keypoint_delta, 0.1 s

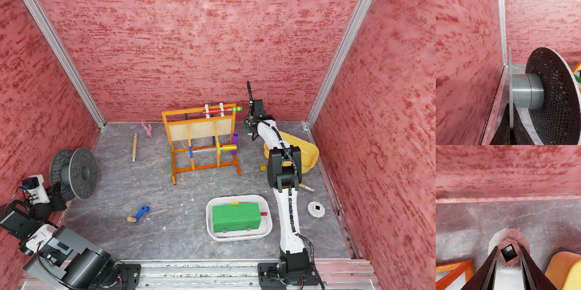R 173 800 766, 0 78 63, 100 1 -1, 34. L -566 692 379, -11 20 97, 99 0 11, 3. Camera 883, 0 77 63, 100 0 0

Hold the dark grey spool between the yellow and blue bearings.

R499502500516502498487502498 L500499501496499499505499500
